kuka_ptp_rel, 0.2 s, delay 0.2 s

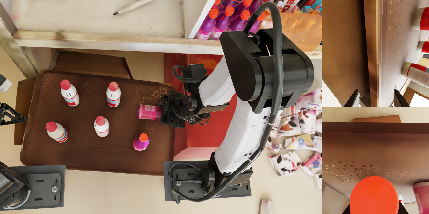R joints 7 118 24 13 -27 105, 213 -124 379, 9 47 -88, -99 10 -4, 40. L joints 41 148 65 -47 32 61, 202 290 348, -7 -76 -65, -10 -64 76, 41. Camera -4 12 1184, 28 -17 -95, -5 -99 16

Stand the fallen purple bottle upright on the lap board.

R: PTP_REL {A1 0.00, A2 -0.32, A3 -0.19, A4 -0.17, A5 0.00, A6 0.01}
R: GRIP(0.0)
L: GRIP(41.9)
